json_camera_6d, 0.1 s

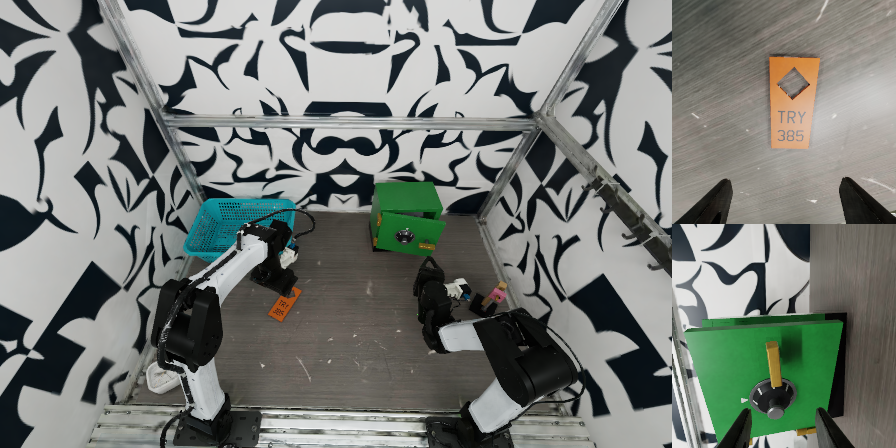R 281 126 863, 22 -62 75, -4 76 64, 45. L -177 192 837, -1 66 76, 89 35 -28, 76. Camera 873, 1 -65 -76
{"right": {"position": [0.281, 0.126, 0.863], "rotation": [0.974, 0.175, -0.140, -0.045, 0.763, 0.645], "gripper": 0.045}, "left": {"position": [-0.177, 0.192, 0.837], "rotation": [0.447, -0.672, 0.591, 0.895, 0.346, -0.284], "gripper": 0.076}}

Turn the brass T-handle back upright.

{"right": {"position": [0.285, 0.119, 0.871], "rotation": [0.976, 0.169, -0.137, -0.037, 0.750, 0.661], "gripper": 0.045}, "left": {"position": [-0.177, 0.192, 0.837], "rotation": [0.447, -0.672, 0.591, 0.894, 0.346, -0.284], "gripper": 0.076}}
